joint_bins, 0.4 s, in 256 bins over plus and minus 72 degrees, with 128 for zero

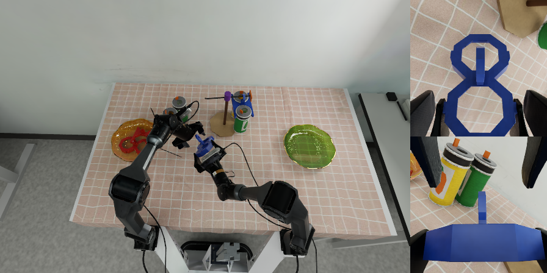R joints 63 115 -53 44 -57 -50, 346 69 135, 89 41 -19, 45 -76 46, 92. L joints -14 100 -85 -24 60 -36, 374 110 178, 19 -41 -89, 45 -77 45, 80. Camera -91 41 1034, 49 3 -87, 3 -100 -1

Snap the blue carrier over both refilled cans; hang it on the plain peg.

128 128 128 128 128 128 127 128 128 128 128 128 128 200
